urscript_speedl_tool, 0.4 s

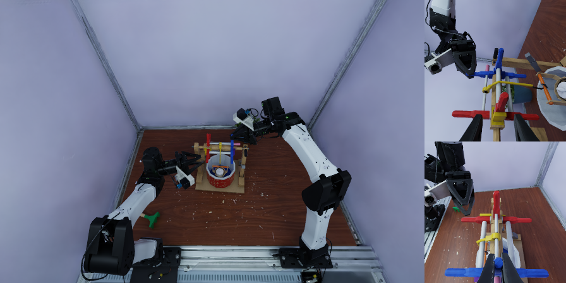R 72 563 488, -91 42 3, 6 7 100, 10. L -73 624 412, 96 5 28, 0 99 -17, 38. Camera 895, -2 77 64, 100 3 0

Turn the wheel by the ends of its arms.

speedl(in_tool([0.004, 0.012, 0.000, 0.01, 0.00, 0.03]), a=5) # right
rq_move(255) # right
speedl(in_tool([0.000, 0.000, 0.000, 0.00, 0.00, 0.00]), a=5) # left
rq_move(150) # left
